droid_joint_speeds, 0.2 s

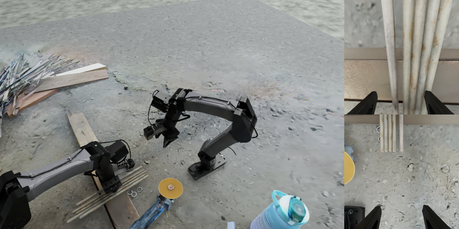R joints 30 67 57 -68 -22 -61, 155 -231 177, -3 43 -90, 100 7 1, 60. L joints -72 118 97 -71 0 13, 120 34 93, 1 4 -100, -100 -8 -1, 68. Camera -294 -22 902, 58 -34 -74, -51 -86 0

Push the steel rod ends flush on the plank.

[0.00, 0.00, 0.00, 0.00, 0.00, 0.00, 0.34, -0.09, -0.05, -0.17, 0.10, 0.00, -0.07, 0.00]
